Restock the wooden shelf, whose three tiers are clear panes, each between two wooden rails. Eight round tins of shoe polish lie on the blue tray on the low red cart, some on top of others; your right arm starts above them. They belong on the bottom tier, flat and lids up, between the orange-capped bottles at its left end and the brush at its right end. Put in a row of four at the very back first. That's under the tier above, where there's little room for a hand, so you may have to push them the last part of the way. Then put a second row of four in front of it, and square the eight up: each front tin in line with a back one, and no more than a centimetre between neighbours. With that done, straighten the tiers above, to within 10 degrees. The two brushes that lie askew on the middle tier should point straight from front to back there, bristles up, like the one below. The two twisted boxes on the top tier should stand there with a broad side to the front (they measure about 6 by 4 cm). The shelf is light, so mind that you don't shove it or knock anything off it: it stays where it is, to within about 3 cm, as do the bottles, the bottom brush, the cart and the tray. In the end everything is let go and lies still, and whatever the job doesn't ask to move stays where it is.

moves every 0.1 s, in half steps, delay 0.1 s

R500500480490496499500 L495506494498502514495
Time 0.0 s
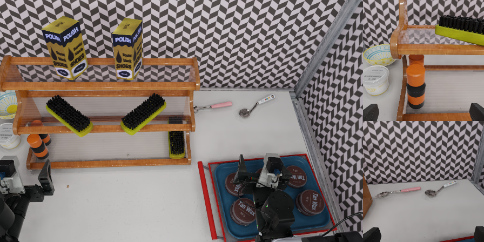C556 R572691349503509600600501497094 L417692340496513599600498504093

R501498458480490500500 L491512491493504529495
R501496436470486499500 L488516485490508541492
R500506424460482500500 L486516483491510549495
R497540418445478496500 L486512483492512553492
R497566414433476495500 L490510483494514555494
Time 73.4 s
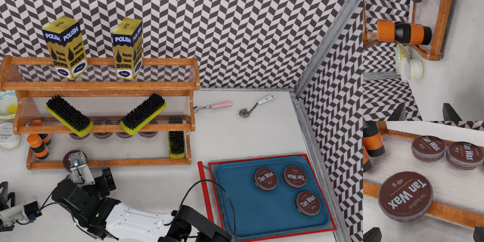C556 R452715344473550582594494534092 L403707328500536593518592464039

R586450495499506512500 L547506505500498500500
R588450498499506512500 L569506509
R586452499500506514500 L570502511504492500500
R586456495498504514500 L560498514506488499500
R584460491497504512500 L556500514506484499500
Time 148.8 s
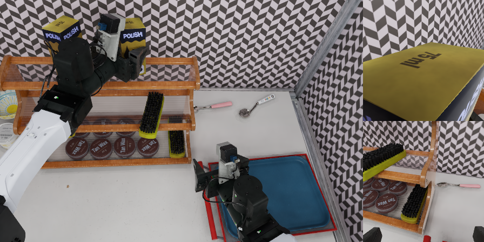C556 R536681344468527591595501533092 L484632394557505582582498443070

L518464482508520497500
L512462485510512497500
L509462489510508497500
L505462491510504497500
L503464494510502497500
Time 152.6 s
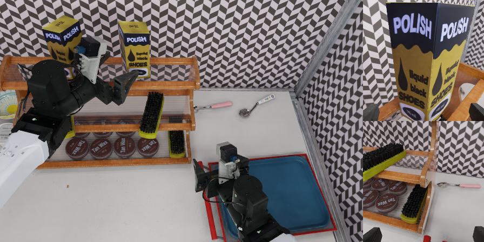C556 R536681344468527591595501533092 L476638380563504578578497437093

L443470460510452499500
L440474468508446499500
L443478472508442499500
L437478479506440499500
L432478483506438499500
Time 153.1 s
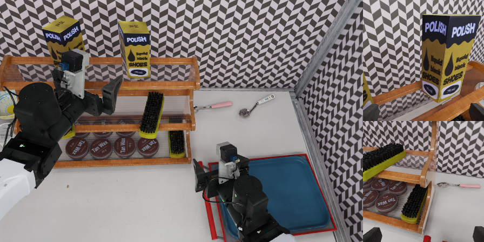C556 R536681344468527591595501533092 L467636372542503591591499458093

L428478488506438499500
L426482490504438500500
L427484494504438500500
L427486498504440500500
L445486498504454500500
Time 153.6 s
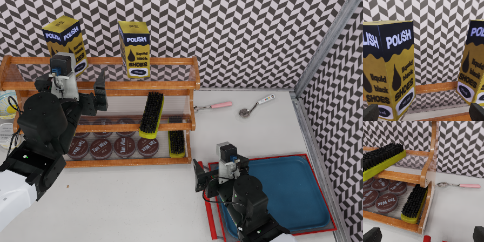C556 R536681344468527591595501533092 L455634370505502600600500495093

L459486509504468500500
L472486519504478500500
L481486526504484500500
L487490530502486500500
L491494527502490502500
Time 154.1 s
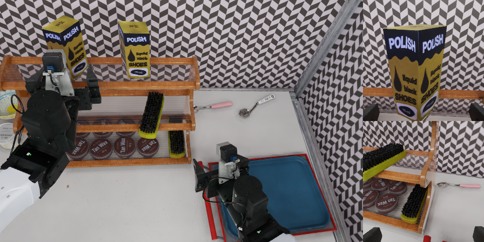C556 R536681344468527591595501533092 L448633371489501599599500511093

L491494525502492502500
L491494525502494502500
L495492527
L497492525
L498492518
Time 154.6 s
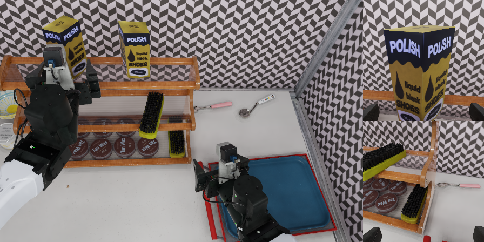C556 R536681344468527591595501533092 L447633375485501599599500515093

L500494514
L501494512
L503494512
L501494512
L501494512
L501494508
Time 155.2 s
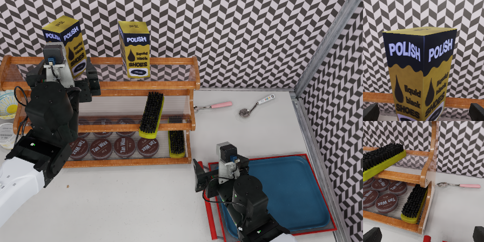C556 R536681344468527591595501533092 L447633376484501599599500516093

L500496504
hold
hold
hold
hold
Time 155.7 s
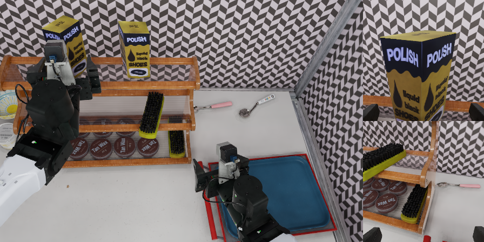C556 R536681344468527591595501533092 L447632377484500599599501516093

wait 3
L498500514
L495500527
L492502535498498500500
L490506535
L494508533
L496510533
